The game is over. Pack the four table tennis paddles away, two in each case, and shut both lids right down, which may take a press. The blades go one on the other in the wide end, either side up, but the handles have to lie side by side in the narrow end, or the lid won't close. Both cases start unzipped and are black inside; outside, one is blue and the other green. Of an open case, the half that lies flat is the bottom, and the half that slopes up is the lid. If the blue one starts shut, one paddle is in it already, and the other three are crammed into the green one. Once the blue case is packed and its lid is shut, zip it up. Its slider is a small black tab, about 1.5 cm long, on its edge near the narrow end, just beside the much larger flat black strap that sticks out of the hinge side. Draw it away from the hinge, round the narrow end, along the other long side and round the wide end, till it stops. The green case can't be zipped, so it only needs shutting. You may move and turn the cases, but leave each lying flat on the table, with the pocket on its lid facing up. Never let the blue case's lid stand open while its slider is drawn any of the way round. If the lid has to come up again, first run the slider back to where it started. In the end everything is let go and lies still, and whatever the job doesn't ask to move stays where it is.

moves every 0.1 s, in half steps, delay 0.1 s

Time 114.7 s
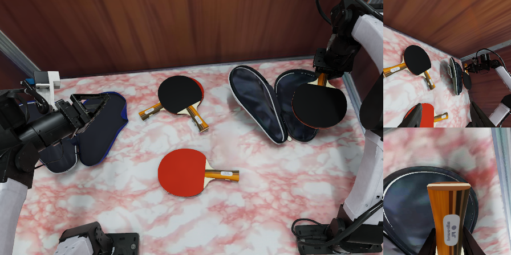C563 R591663367506599510598496480028 L441611325561535571560421488057

R433472393498382502490
R435480387498380504490
R435482379500378504490
R437484377502378506490
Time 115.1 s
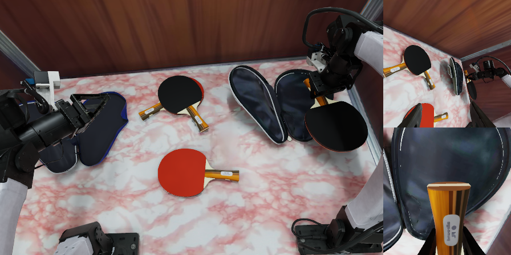C563 R582661347499600507594498535028 L441611325561535571560421488057

R442484373504376508490
R446488371504376510490
R450490370505376512490
R452492368505376512490
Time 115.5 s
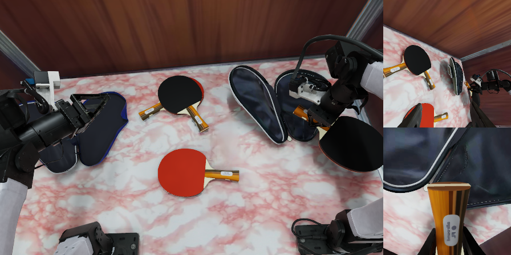C563 R575659324492600504559502581028 L441611325561535571560421488057

R456494366507378514490
R460494362507378514490
R469518397507402512490
R475542433507426512490
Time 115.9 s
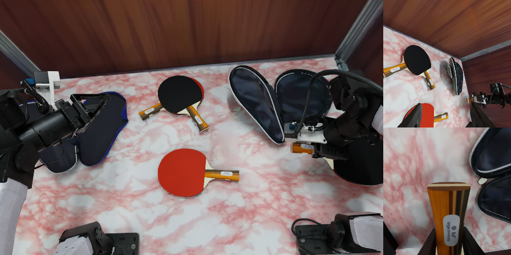C563 R570659302486599501507500600028 L441611325561535571560421488057

R484556465502454508490
R487554483500472506490
R490532494500484504490
R490516492496490504490
